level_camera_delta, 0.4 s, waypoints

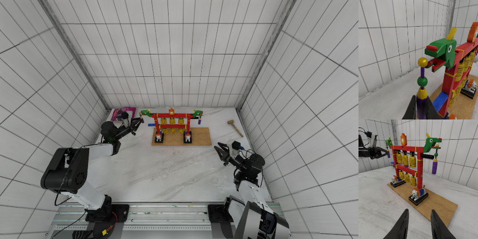R 203 609 323, -67 4 74, 74 1 67, 30. L -238 587 491, 71 1 70, 70 0 -71, 14. Camera 794, -1 77 64, 100 1 0

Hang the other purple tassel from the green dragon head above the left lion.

R500500500500500500501 L503503500499500500486
